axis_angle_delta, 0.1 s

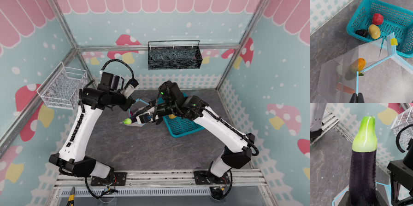R 189 96 388, 3 88 -48, 71 32 63, 28. L 303 143 359, 48 -49 -73, -74 -67 -4, 1. Camera -132 34 876, 63 -1 -77, -1 -100 0

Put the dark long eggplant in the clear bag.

right position: 1.7 0.5 0.5; rotation: 0.82 -0.55 0.13 7.4; gripper: 1.8
left position: 0.0 0.0 0.0; rotation: 0.12 0.99 -0.02 0.1; gripper: 0.0
